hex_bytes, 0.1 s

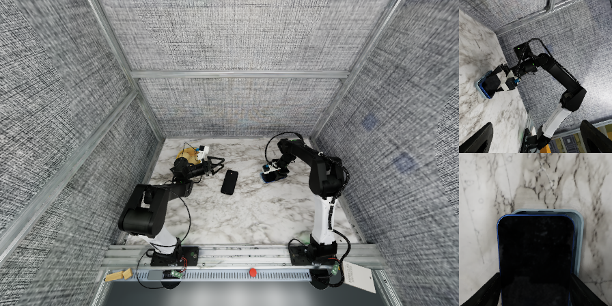R 267 767 465, -28 95 -11, -30 2 95, 71. L -38 575 412, 95 -5 30, 5 -95 -32, 93. Camera 795, 0 77 64, 100 0 0

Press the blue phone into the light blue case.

7FB7FD7FF80080080073C800800800800800800000
